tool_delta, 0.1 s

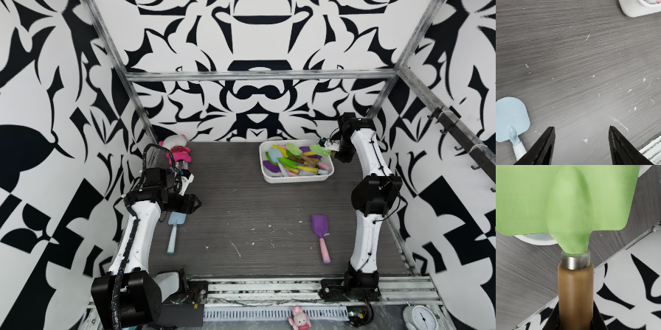R 427 722 607, 28 94 20, 52 -32 79, 22. L -207 718 385, 40 83 40, 91 -29 -31, 55. Camera 895, 0 78 62, 100 0 0

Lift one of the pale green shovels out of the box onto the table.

R442513539515497529478 L500500500500500500501
